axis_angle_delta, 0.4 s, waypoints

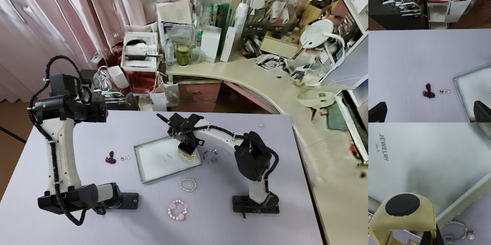R 233 -13 77, 0 0 -100, 86 -51 0, 2. L 276 361 313, 47 2 -88, 0 -100 -2, 94. Camera -107 14 967, 48 0 -88, 3 -100 1

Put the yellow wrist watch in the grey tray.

right position: 0.2 -0.7 -5.2; rotation: -0.88 0.42 0.22 1.1; gripper: 0.0
left position: 0.0 0.0 0.0
